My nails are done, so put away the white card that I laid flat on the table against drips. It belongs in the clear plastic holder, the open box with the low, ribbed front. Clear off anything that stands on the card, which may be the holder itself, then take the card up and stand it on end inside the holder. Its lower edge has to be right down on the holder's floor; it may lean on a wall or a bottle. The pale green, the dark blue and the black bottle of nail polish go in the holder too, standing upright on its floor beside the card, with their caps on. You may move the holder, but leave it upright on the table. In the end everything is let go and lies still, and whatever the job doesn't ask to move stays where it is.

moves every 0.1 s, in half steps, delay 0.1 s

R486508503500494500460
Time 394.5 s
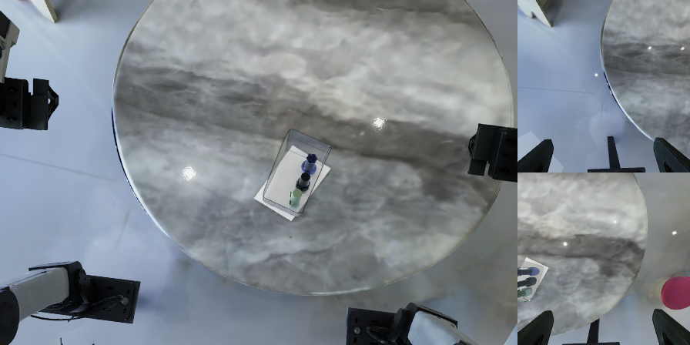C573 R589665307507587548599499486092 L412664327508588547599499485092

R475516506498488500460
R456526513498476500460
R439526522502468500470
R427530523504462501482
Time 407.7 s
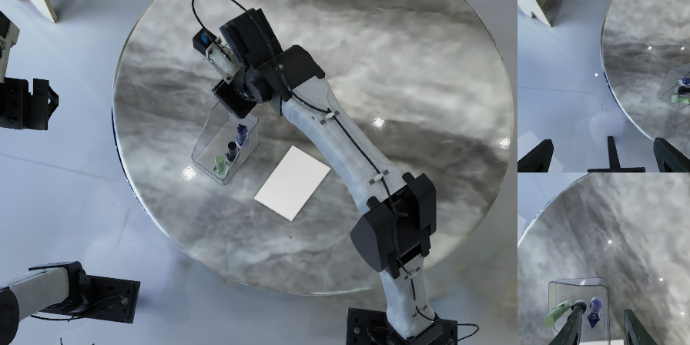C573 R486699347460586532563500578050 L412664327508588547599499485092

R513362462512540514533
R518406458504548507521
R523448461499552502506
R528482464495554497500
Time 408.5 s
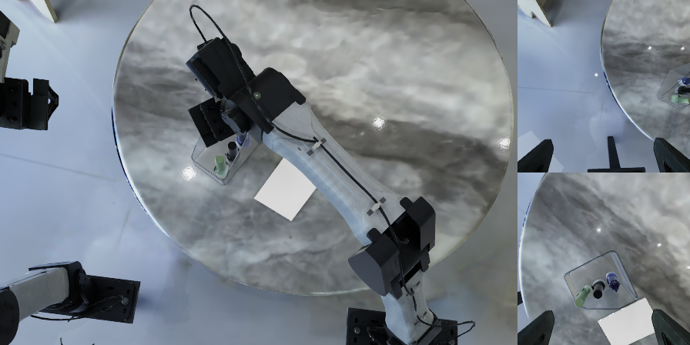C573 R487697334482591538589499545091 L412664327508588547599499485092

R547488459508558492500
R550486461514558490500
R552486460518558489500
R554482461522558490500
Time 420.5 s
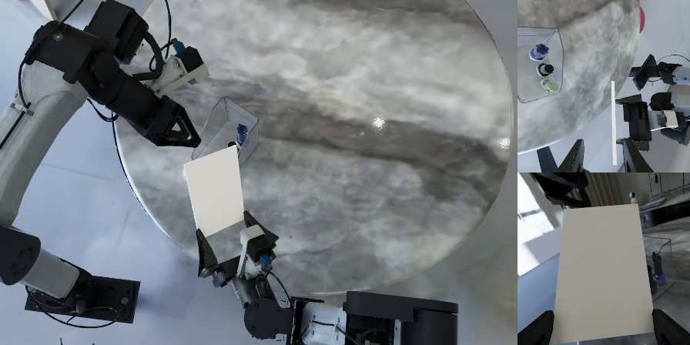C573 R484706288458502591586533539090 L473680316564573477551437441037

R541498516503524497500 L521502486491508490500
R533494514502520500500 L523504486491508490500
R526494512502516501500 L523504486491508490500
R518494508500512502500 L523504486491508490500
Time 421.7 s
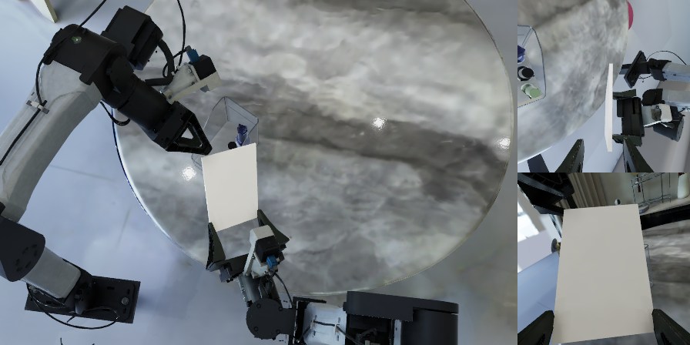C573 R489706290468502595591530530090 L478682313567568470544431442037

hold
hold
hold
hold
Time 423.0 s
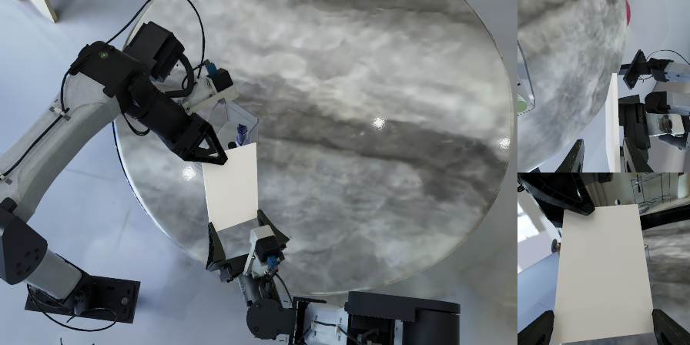C573 R489706290468502595590530530090 L484688311567567468541430442037

L508492492506498499500
L504490493506498500500
L501488496506496500495
L498486499506496500495
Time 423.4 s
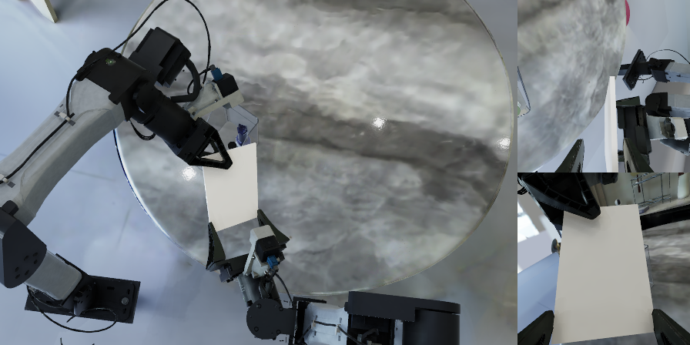C573 R489706290468502595590530530090 L486689310567566467541430442036

L496484499506496500490
L496484499506496500490
L496484499506496500490
L496486501506498500490
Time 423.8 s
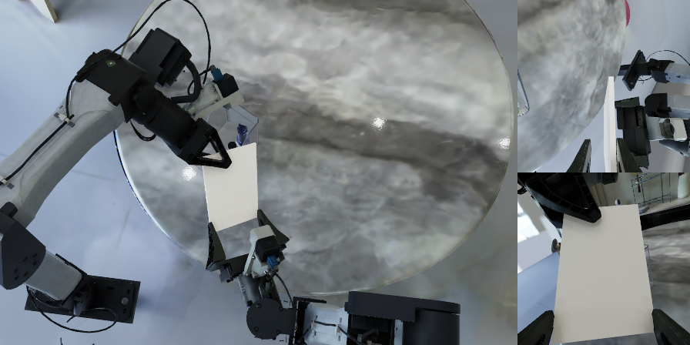C573 R489706290468502595590530530090 L486689310568566468541430442023

L496494501504498501490
L499498502502500501491
L499500502502500500493
L500498502502500500495
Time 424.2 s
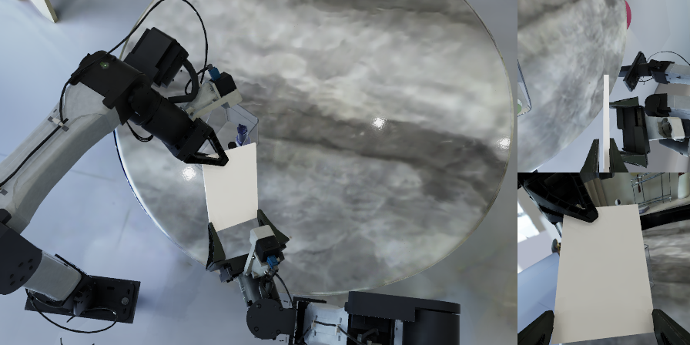C573 R489706290468502595590530530090 L485688310568567470542431441008

L500498502500500500495
hold
hold
hold
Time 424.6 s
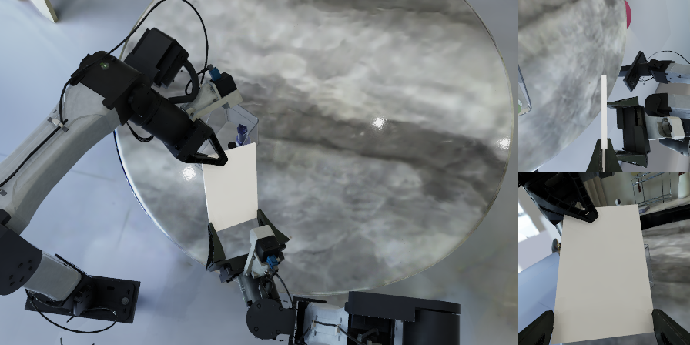C573 R489706290467502595590530531090 L485688309567567470542432440004

L500500502500500500505
hold
hold
hold
hold
R500500500500500500514
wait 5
R504494483500498500500
R510488465500496500500
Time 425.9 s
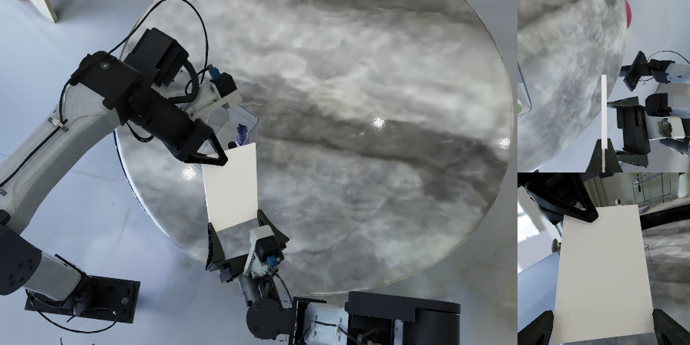C573 R489706290467502595590530531091 L485688309567567470542432440004

R518498442 L500496506504498501500
R524512424 L498496515511496503500
R527524444 L498494515511496503500
R538524462499510496500 L495486520516494506500
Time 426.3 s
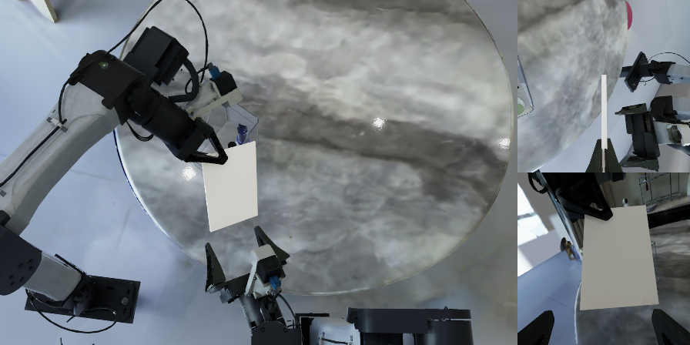C573 R489704280462501593588531536091 L485687310567568471543433440004

R542524469499514496500 L492480527523492509500
R535522477499512496500 L487470538532486511500
R531520492499510496500 L481464546536482513500
R525516502501508496500 L477454547541480514500
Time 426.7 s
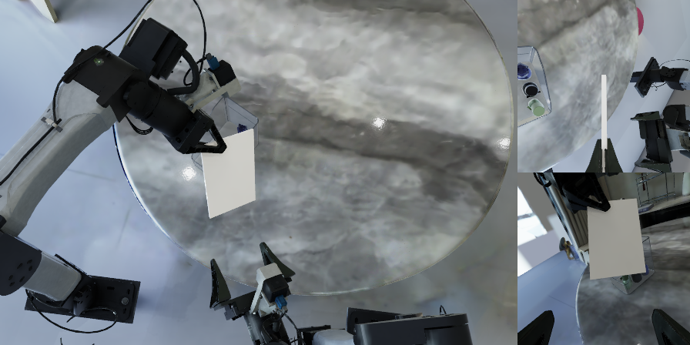C573 R491705275464501593589532533091 L484686315565574482548442435004

R521514501500506494500 L473450548541478514500
R518514499500504494500 L471450547541476514500
R516514500500504494500 L469452547539474515500
R512510499 L466462546538472513500
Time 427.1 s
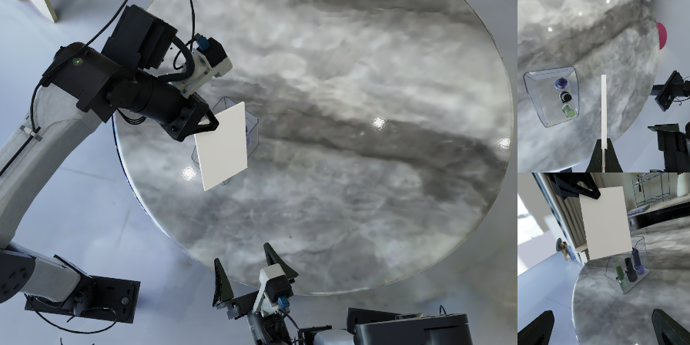C573 R493706275467501594590531531091 L481679323560580503559459430004

R508506500 L464470546538470513500
R504506499 L462488538534472510500
R502504500 L464510528523474511500
L468528519515478511500
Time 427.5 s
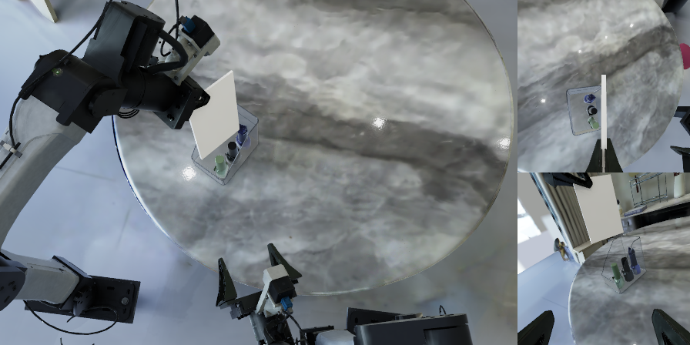C573 R494707275468502595590531530091 L478674331555578528568476431004

L473528515511480510500
L476522510510484508500
L480516509512486505500
L481514507511488503500
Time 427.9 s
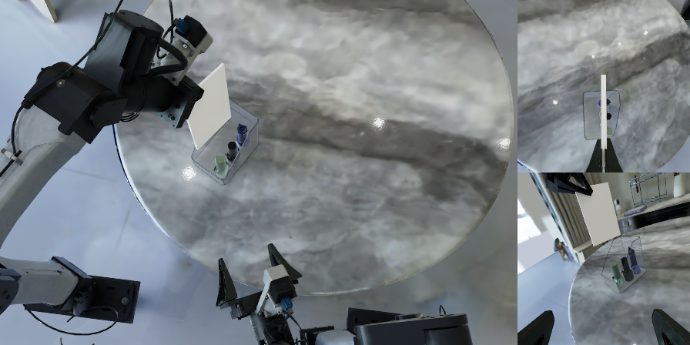C573 R494707275468502595590531530091 L476677335550578538575483436004

L481514507509488504500
L481514505507488504500
L484512500505490505500
L486510495503494503500
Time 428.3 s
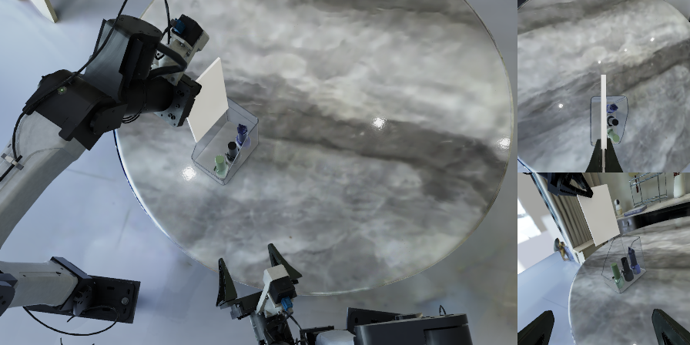C573 R494707275468502595590531530091 L474677338548576544577487438004

L490508492
L492508492
L492506492
L492506492
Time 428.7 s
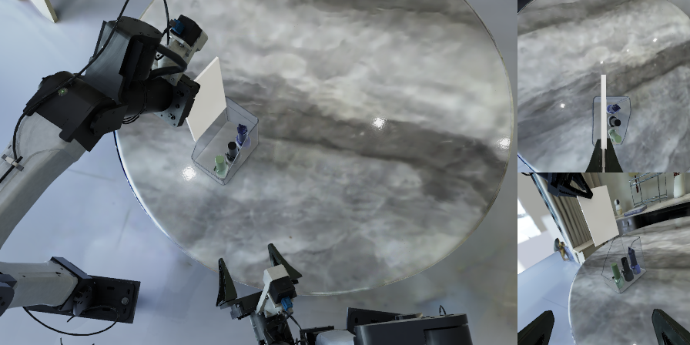C573 R494707275468502595590531530091 L474678338547576545578488439004

L494504493
L497504495
L498504499
hold
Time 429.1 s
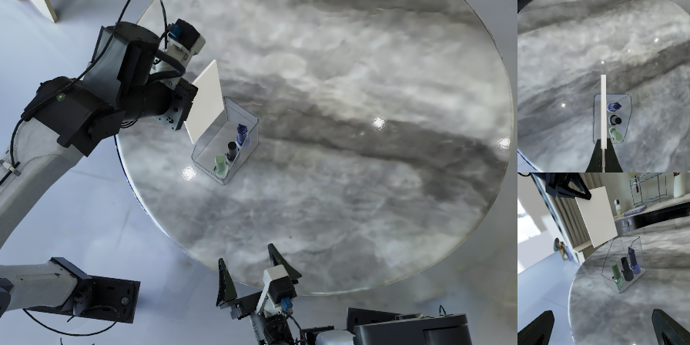C573 R494707275468502595590531530091 L473678337546576546579489439004

hold
hold
L497526497
L495552495499498502500
L494576491495498503500
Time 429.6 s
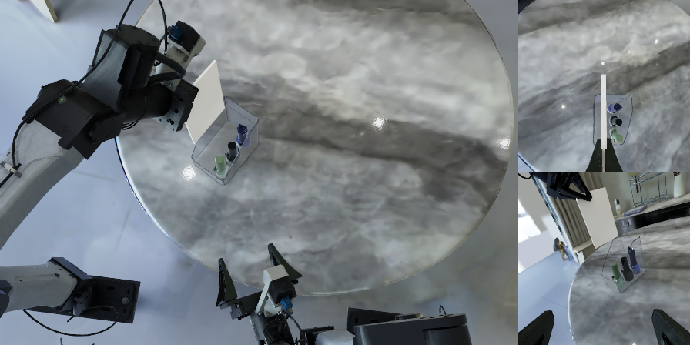C573 R494707275468502595590531530091 L473681337547575547579489440004

L495586495495498503500
L497572495
L499570496
L500562500
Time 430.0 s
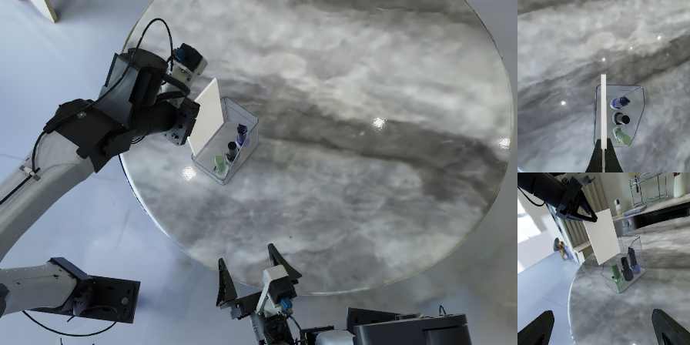C573 R494707275468502595590531530091 L472694336545576546580489440004

L500558498
L500552498498500500500
L502546500
L500542500
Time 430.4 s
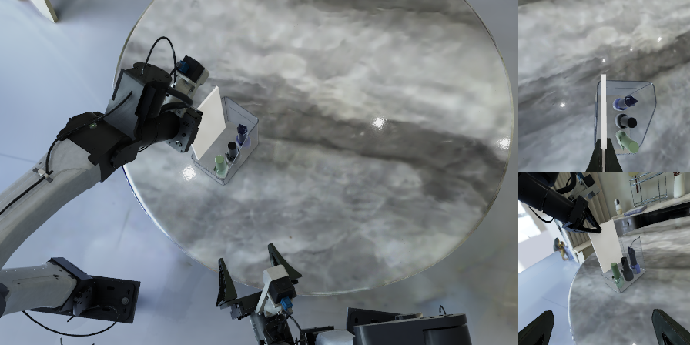C573 R494707275468502595590531530091 L472702336546575547580489440004

L500532500
L502530500499500502500
L502532501
L502536500
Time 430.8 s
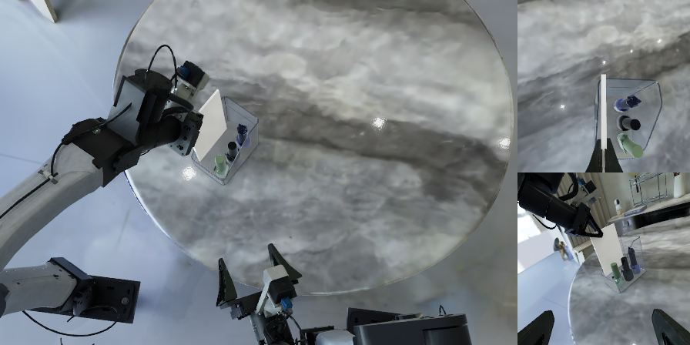C573 R494707275468502595590531530091 L473705336547574548580489440004

L500532500
L502534501
L502538501497500503500
L502536501
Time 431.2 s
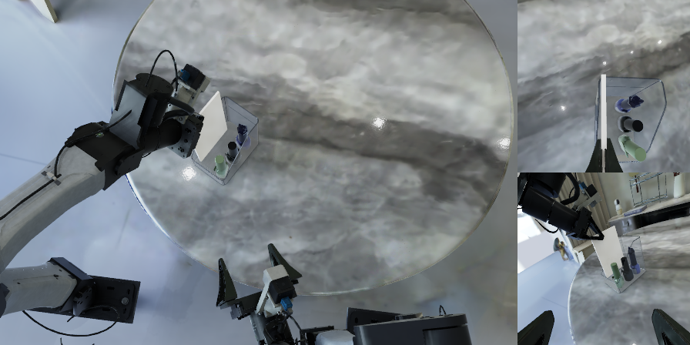C573 R494707275468502595590531530091 L473707337547573549580489440004

L500532498493500504500
L502524500493500504500
L502522500495500503500
L502520500495500503500
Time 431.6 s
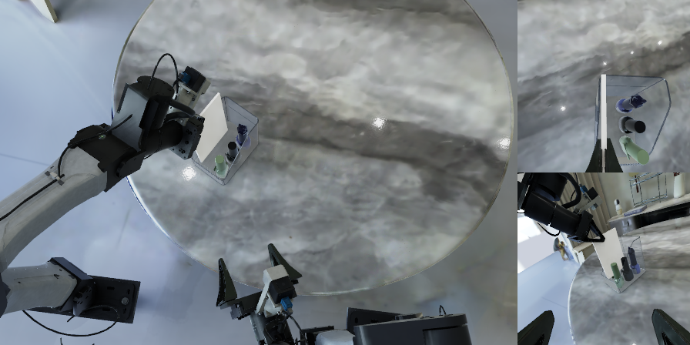C573 R494707275468502595590531530091 L473709337547573549580489441004

L502520500495500503500
L500516500
L500510500
hold
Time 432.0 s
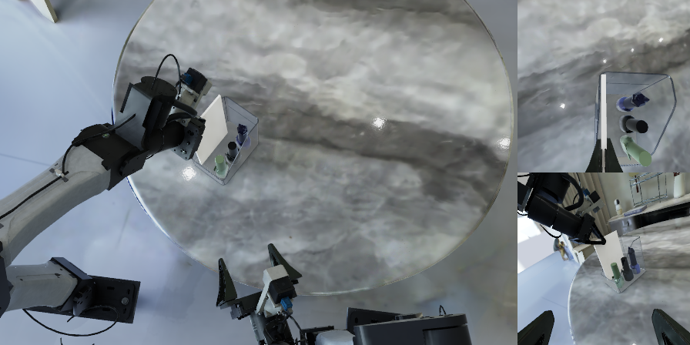C573 R494707275468502595590531530091 L473711337546575548580489441004

hold
hold
hold
L500500500500500500527
L500500500500500500527
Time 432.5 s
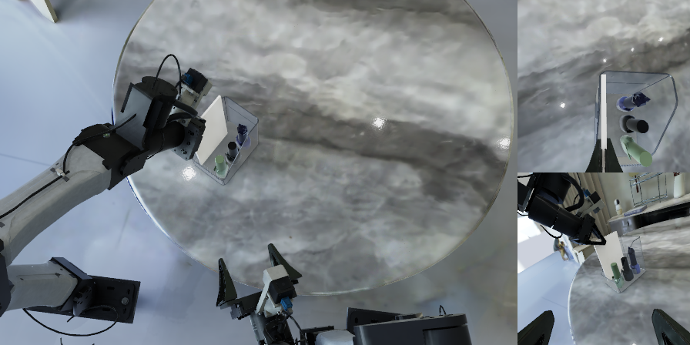C573 R494707275468502595590531530091 L473711337546575548580489441009

L500500500500500500515
hold
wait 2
L501476506501500498500
L501452510503500497500
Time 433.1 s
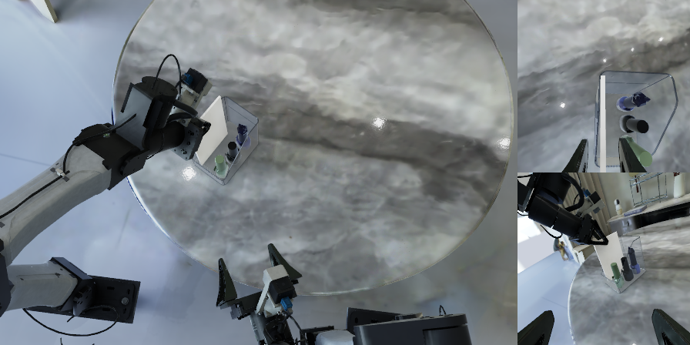C573 R494707275468502595590531530091 L473711337546575548580489441029

L495418505505500497500
L491382506511500493500
L486388495513502493500
L483404490514500490500
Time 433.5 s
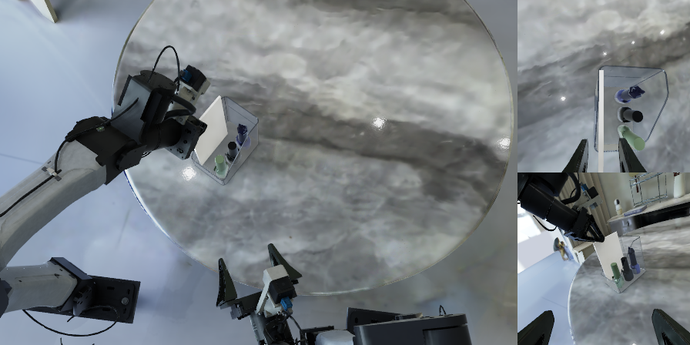C573 R494707275468502595590531530091 L471706334543578544580489441029

L482430486511502493500
L482446488509502496500
L485450491509502496500
L488452493509502494500
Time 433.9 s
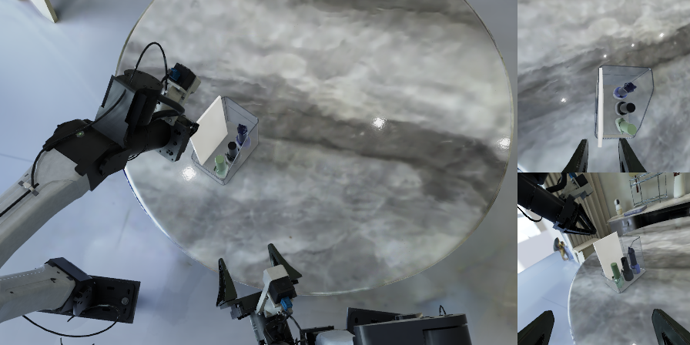C573 R494707275468502595590531530091 L468700331544578545580489441029

L488454493507502494500
L490456492507502494500
L492456492507502494500
L493454496509502494500
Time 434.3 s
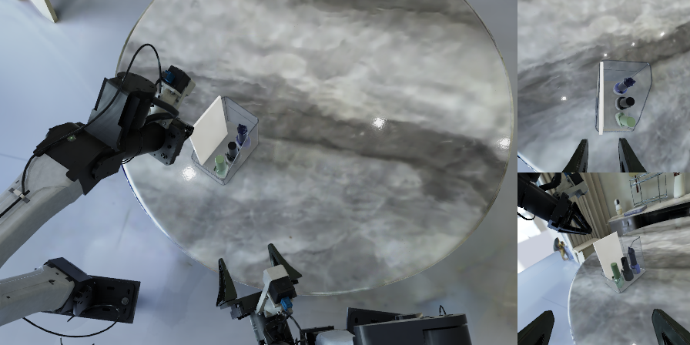C573 R494707275468502595590531530091 L467698329543578545581489442029

L496458499509502494500
L499460502509502494500
L499462502509502494500
L499464502509502494500
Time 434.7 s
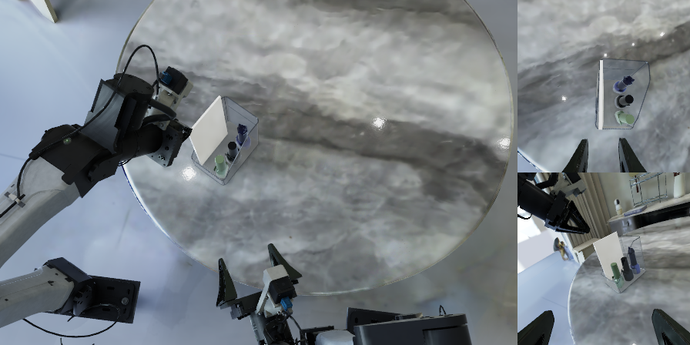C573 R494707275468502595590531530091 L466697328543578545581489442029

L499464502509502494500
L501468504507502494500
L501478504505504497500
L502490501
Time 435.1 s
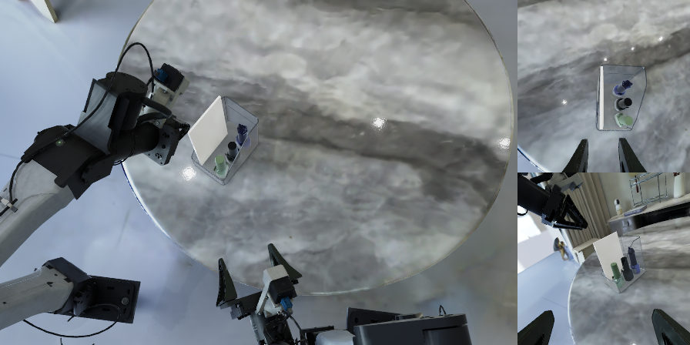C573 R494707275468502595590531530091 L466694329545576548580489441029

hold
hold
hold
hold
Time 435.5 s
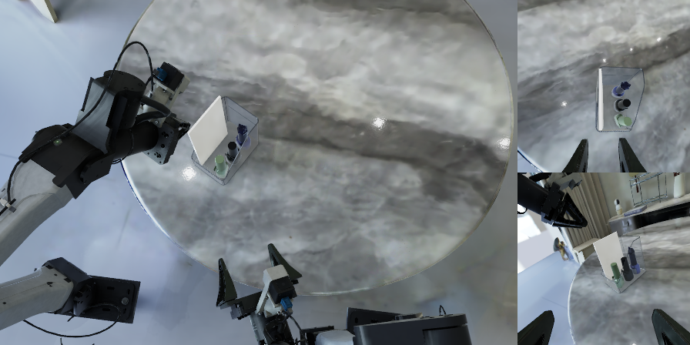C573 R494707275468502595590531530091 L466693329546575548579489440029

hold
hold
hold
hold
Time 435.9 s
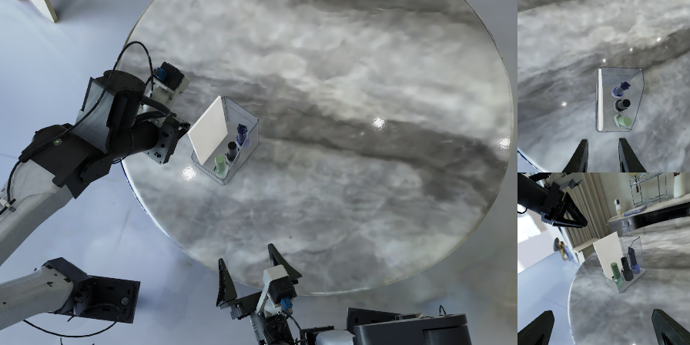C573 R494707275468502595590531530091 L466693329546575548579489440029

hold
hold
hold
hold
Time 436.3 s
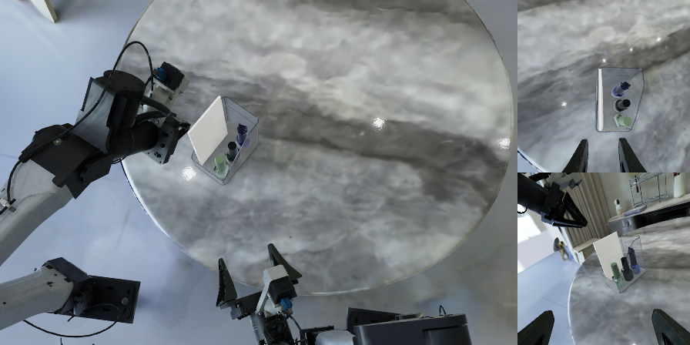C573 R494707275468502595590531530091 L466693329546575548579489440029

hold
hold
hold
hold
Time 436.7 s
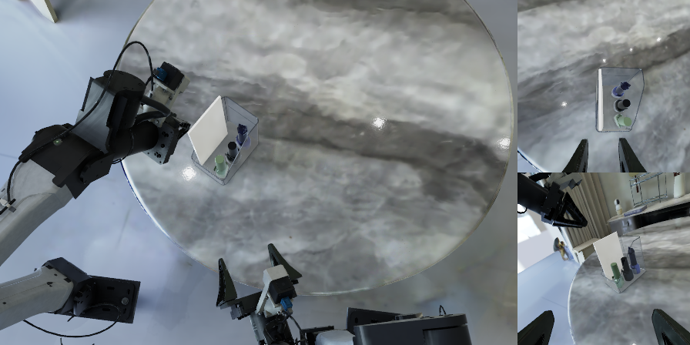C573 R494707275468502595590531530091 L466693329546575548579489440029

done
